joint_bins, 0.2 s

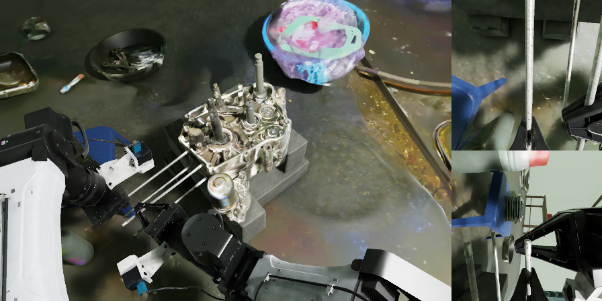R joints 62 89 36 49 2 -93, 219 208 224, 51 86 -7, 0 8 100, 5. L joints 25 77 76 -81 14 71, 235 253 216, 23 -15 -96, -73 -68 -7, 5. Camera -15 -7 738, 58 10 -81, 6 -99 -8

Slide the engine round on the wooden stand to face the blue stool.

129 130 130 128 131 128 0 129 131 131 127 129 132 0
